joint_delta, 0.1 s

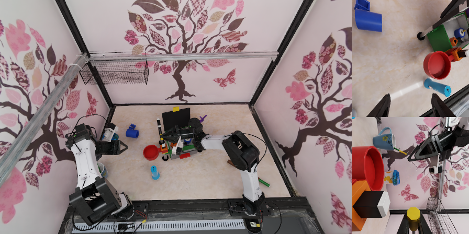R joints 39 121 70 50 -59 -91, 317 123 194, -11 99 -1, -1 1 100, 14. L joints 30 76 70 -77 38 37, 252 335 205, 40 -46 -79, -24 -89 40, 55. Camera -125 60 888, 64 -1 -77, -3 -100 -1

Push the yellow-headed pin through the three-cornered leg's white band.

R495511515484496486486 L500500500500500500499
